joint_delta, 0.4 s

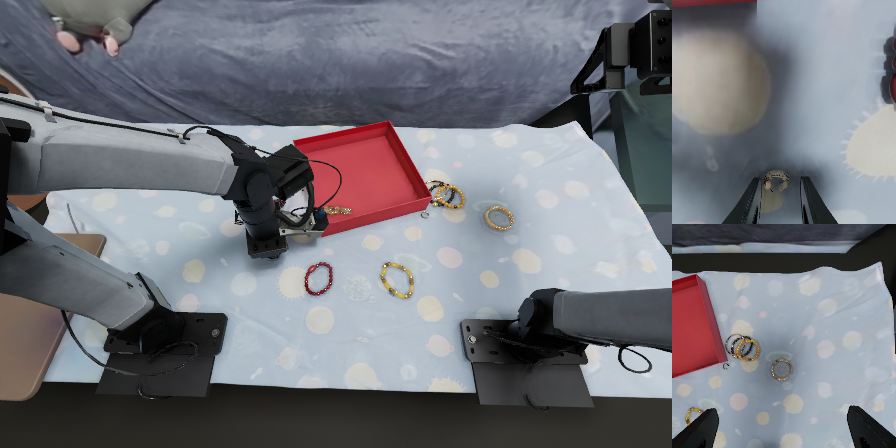R joints -12 76 98 -84 -7 -11, 272 -346 311, 48 1 -88, 2 -100 -1, 92. L joints -45 90 46 -47 0 30, 165 144 14, -2 1 -100, -97 -26 1, 30. Camera -80 9 548, 50 1 -87, 2 -100 0

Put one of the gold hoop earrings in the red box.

L500501498501500500497
